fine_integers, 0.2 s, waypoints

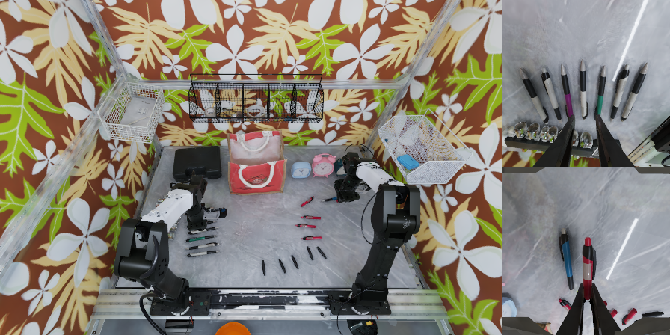R 387 -333 50, 0 0 -100, -98 -22 0, 10. L 262 268 64, -1 0 -100, -98 -18 1, 25. Camera -105 63 901, 62 0 -78, 0 -100 0
38681,-33295,5004,-24504,19637,-15,961,26200,26773,6437,24133,-20059,-186,2523

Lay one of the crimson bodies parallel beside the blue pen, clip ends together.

38795,-33587,3555,-24496,19763,117,42,26201,26772,6441,24144,-20069,-186,2473
